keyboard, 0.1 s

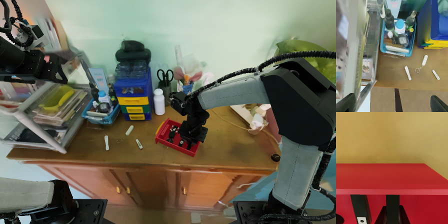R 90 537 331, 0 100 -1, 90 -1 -44, 14. L -352 235 357, 1 88 47, 100 0 -2, 94. Camera 555, -1 72 69, 100 1 0

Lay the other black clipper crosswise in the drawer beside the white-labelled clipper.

R> x4
